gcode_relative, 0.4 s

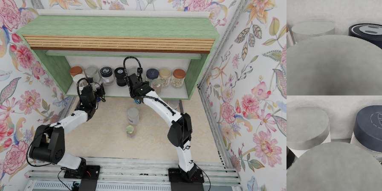R 480 -21 287, 87 -7 -49, -9 -100 -2, 78. L 480 280 260, 99 13 -11, 13 -99 0, 78. Camera -116 -58 891, 63 2 -78, 3 -100 0

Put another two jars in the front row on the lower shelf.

T1 G91 G1 X4.1 Y-0.3 Z-8.6 A-0.2 B0.5 C-0.6 S36.8
T2 G91 G1 X5.3 Y0.5 Z-8.9 A0.0 B-0.1 C0.1 S36.1
